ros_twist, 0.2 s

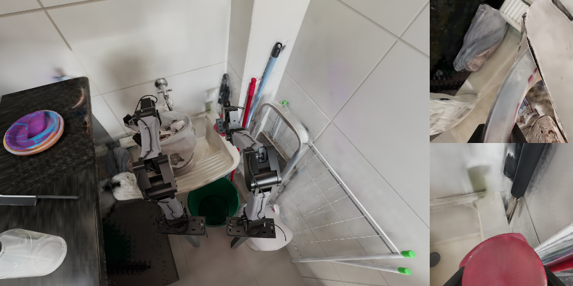R 488 -30 139, 78 18 -60, 22 -98 0, 62. L 308 336 191, 7 48 -87, 88 -45 -18, 22. Camera -150 3 939, 53 1 -85, 3 -100 0

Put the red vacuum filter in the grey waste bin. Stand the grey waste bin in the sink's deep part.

right_twist: {linear: {x: -0.003, y: -0.015, z: 0.106}, angular: {x: 0.01, y: -0.02, z: 0.05}}
right_gripper: {position: 0.021}
left_twist: {linear: {x: -0.007, y: -0.008, z: 0.016}, angular: {x: 0.02, y: -0.20, z: 0.03}}
left_gripper: {position: 0.000}
